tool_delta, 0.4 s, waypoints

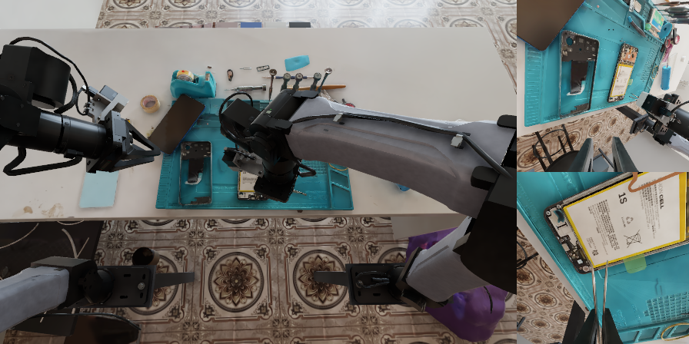R 50 531 170, 8 100 -1, 37 -2 93, 6. L -200 439 204, 63 77 14, 73 -64 22, 20. Camera 585, 1 93 36, 100 -1 0

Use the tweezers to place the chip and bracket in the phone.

R468543504500518536497 L500500500500500500501
